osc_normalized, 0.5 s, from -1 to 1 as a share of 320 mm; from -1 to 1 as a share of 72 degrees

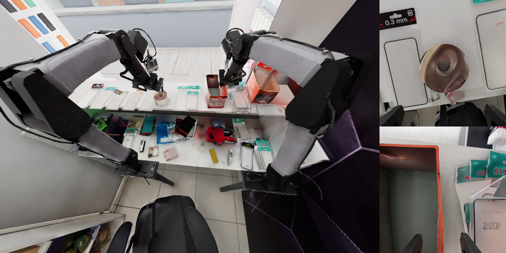R 429 -114 434, 42 4 -91, 12 -99 1, 44. L 345 253 456, 33 -6 -94, -16 -99 1, 92. Camera -82 5 803, 53 10 -84, 11 -99 -5

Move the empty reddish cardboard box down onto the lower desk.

[-0.023, -0.004, -0.028, -0.016, 0.026, -0.001, 0.84, 0.000, 0.000, 0.000, 0.000, 0.000, 0.000, -1.00]
